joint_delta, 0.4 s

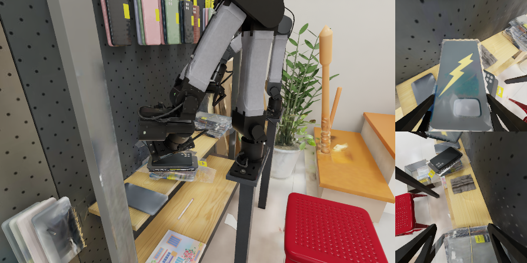R joints 18 88 50 -28 -32 -50, 280 -62 194, 14 62 -77, 96 -27 -4, 91. L joints 45 88 31 -22 49 72, 245 320 143, 60 -46 -65, -56 -83 6, 82. Camera -101 809 448, 40 -83 -39, -90 -43 -1

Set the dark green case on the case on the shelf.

R472397441515547592501 L574477434711447304489
